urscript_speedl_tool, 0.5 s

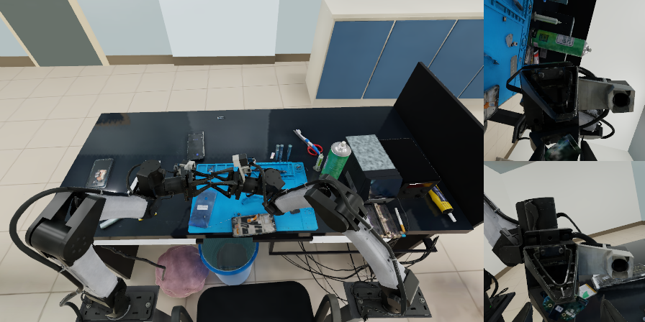R -106 656 462, -96 -27 2, -5 27 96, 50. L -121 654 457, 97 9 24, 4 -97 22, 24. Camera 821, -2 77 64, 100 2 0

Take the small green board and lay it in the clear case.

speedl(in_tool([-0.005, -0.005, -0.049, 0.00, 0.00, 0.00]), a=5) # right
rq_move(115) # right
speedl(in_tool([0.008, 0.000, -0.099, 0.01, 0.00, 0.01]), a=5) # left
rq_move(195) # left
